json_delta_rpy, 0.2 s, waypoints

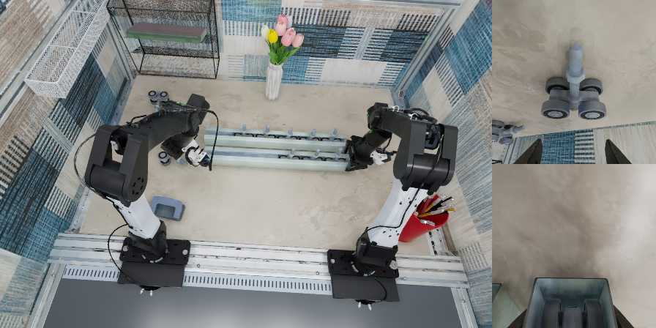R 343 -303 25, -1 25 -97, -100 0 1, 55. L 318 293 94, 21 43 -88, -89 45 0, 50. Camera -191 41 877, 51 1 -86, 6 -100 2

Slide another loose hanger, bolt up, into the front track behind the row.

{"right": {"position": {"x": 0.6, "y": 0.0, "z": -5.0}, "grip": 0.49}, "left": {"position": {"x": -4.0, "y": -5.6, "z": -3.8}, "rotation": {"roll": -2.4, "pitch": 1.6, "yaw": -1.0}, "grip": 0.55}}
